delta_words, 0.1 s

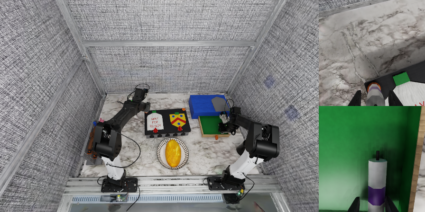R 458 858 473, -2 97 26, 100 1 3, 33. L -97 726 591, 16 78 61, 97 0 -26, 35. Camera 889, 0 77 63, 100 0 0

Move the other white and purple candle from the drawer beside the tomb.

R right 4 down 6 away 3 cw 1 tipright 1 open 1 L right 0 open 1
